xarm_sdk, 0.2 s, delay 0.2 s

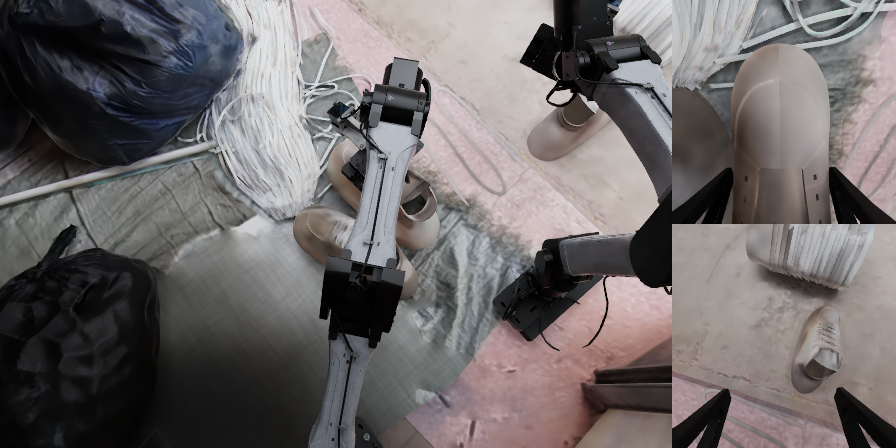R 256 -472 188, 23 -60 -77, -94 -34 -1, 94. L 330 -130 94, 9 -3 -100, 11 -99 4, 82. Camera 88 157 933, 24 -19 -95, -62 -78 0
right.set_servo_cartesian([255.9, -472.3, 188.2, -179.1, -39.7, -70.6])
right.set_gripper_position(842)
left.set_servo_cartesian([330.2, -130.0, 94.3, 178.0, -5.2, 6.2])
left.set_gripper_position(740)

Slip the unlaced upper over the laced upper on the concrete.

right.set_servo_cartesian([251.4, -472.1, 195.6, -179.9, -41.2, -70.5])
right.set_gripper_position(846)
left.set_servo_cartesian([329.9, -129.9, 126.6, 174.3, -7.2, 6.6])
left.set_gripper_position(682)
